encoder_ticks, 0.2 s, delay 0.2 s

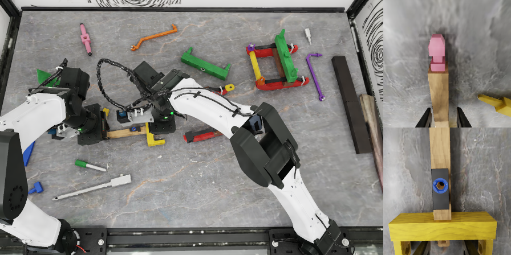R joints 47 137 112 -55 -11 -49, 317 88 21, -3 25 -97, 99 13 0, 35. L joints -6 101 56 -41 15 -104, 297 232 20, 5 -26 -96, 99 14 1, 26. Camera -7 5 853, 36 -2 -93, -1 -100 2
2584,3609,3321,1421,1927,1490,35,1983,3200,2683,1586,2214,861,26

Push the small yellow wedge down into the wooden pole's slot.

2521,3494,3300,1332,1915,1501,36,1998,3183,2794,1417,2182,1079,26
